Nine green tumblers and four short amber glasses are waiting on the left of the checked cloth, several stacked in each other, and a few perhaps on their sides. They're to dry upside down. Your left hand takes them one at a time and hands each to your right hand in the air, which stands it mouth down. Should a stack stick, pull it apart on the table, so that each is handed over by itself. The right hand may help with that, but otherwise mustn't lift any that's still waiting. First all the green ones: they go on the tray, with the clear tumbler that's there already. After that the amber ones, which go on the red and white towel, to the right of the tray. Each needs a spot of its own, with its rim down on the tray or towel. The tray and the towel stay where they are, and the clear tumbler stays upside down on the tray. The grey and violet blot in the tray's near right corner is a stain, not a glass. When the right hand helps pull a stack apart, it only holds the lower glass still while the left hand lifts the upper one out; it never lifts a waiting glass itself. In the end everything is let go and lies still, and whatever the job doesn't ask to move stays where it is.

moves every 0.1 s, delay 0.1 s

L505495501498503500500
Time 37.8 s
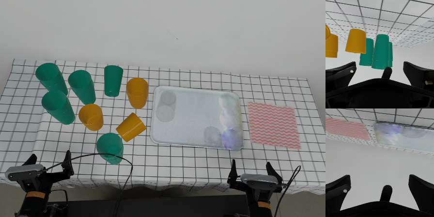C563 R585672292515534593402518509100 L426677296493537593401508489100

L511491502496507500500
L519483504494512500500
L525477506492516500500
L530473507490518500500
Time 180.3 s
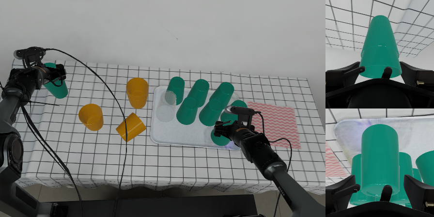C563 R576685328505581558400500509083 L408676371484576563403500475080

R502465495 L501473499
R501453495 L501463499
R501461495 L501467500
R501474495 L501474500503499499490
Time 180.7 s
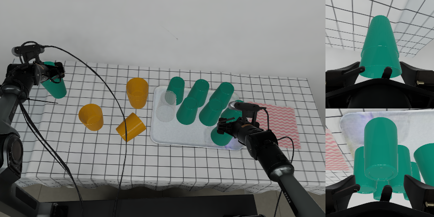C563 R576674327505581558400501508083 L407671371484578560403499475080

R501484496 L502483500
R500486497 L502486500
R500485497 L502486501
R500485497 L502486501
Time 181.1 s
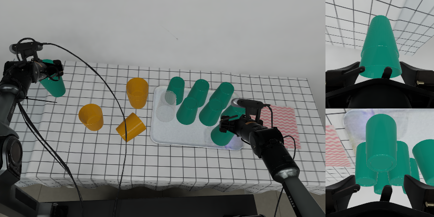C563 R576671326506582557400501508083 L407670371484578560403499475080

R500488497 L502486501503500499490
R500490498 L502486502503500499490
R500492498 L502486502503499499490
R500493499 L501485501503499499490
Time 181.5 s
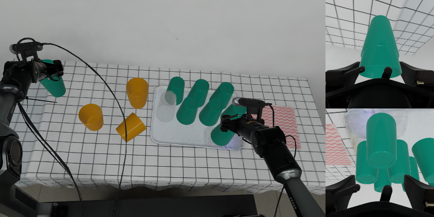C563 R576669326506582557400501508083 L407670371484578560403499475080

R500493499 L501486501503499499490
R500493499 L501486501503499499490
R500493498 L501486501503499499490
R500493498 L501486501503499499490
R500493498 L501486501503499499490
R500493499 L501486501503499499490
R500493499 L501486501503499500490
R500495499 L501488501
R500496499 L501492501
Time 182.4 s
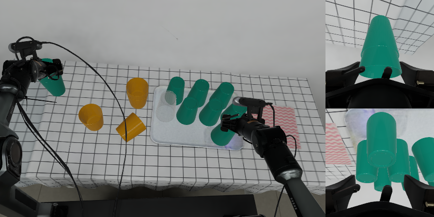C563 R576669326506582557400501508083 L407668371484577561403500475080

R500496499 L501494501
R500496499 L501495501
R500496499 L501496501
R500497499 L500497500
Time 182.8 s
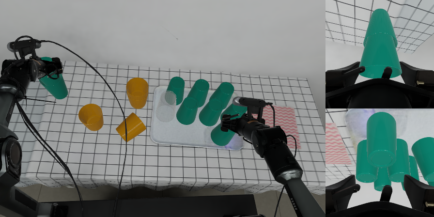C563 R576668326506582557400501508083 L407667371484577562403500474080

R500498499
hold
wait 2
R495497501500502504500 L501487499
R489494502500503507500 L500475499
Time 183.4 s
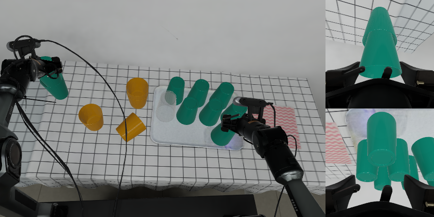C563 R576667326505582557400501508083 L407666371483577562404500474080

R482490503499504513500 L500464498500500499490
R476488503498505517500 L501459498
R471487504497505521500 L511470495500500490490
R469488504496505522500 L519483492500499482490
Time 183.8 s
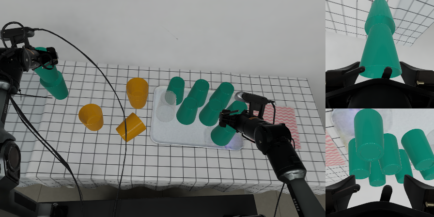C563 R570662327495581558402484514083 L408652372484576563404503473080

R469489504495505522500 L529493489499500477490
R470490504494504522500 L536497487498501475490
R471491505494505523517 L542498486498502474490
R471491505494505523517 L545498485498502474490
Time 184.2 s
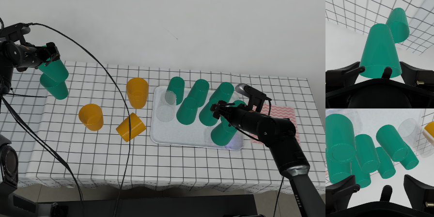C563 R560657329477579557410460519092 L418649368504578563408527472080

R481496504495503515508 L532501489498502482490
R482495504495503515500 L532503488497502483490
R480494505495504517500 L537503487496502481490
R484496505496503514500 L531504489497501484490
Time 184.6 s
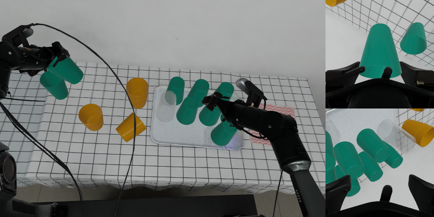C563 R553653330464575556420445524099 L427647364520576562415544472080

R482495505495503515500 L535503488497501482490
R480493506495504517500 L541503487496501479490
R484495505495503514500 L535503489497501482490
R483494505495504515500 L538501488496502481490
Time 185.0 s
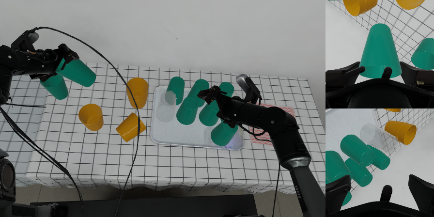C563 R547649332454569555431433527099 L438646360533573560424559471080

R481493506495504517500 L541500487496502479490
R484496505495503514500 L535501489496502483490
R482494506495503516500 L538500488496502481490
R480492507495504518500 L542499487496502479490
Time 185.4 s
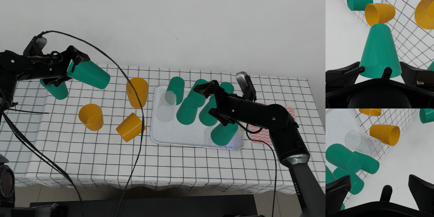C563 R542646333446564555442424531099 L446645357545568558434569471080

R483494507496503515500 L535500489496501482490
R482493507496503515500 L537498489496501481490
R481492509495504517500 L540496488496501479490
R484494508496503514500 L533497491497501483490
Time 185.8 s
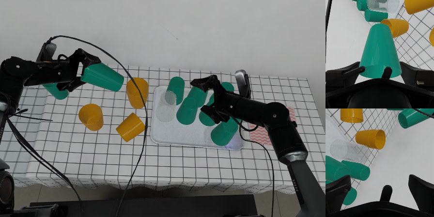C563 R536642334437554556460416535099 L459643353559559555449580468080

R482493508496504516500 L535495491497501481490
R479492508495504517500 L538494491496500479490
R483496507496503514500 L531495492496500483490
R482498506495503515500 L533494491496501482490
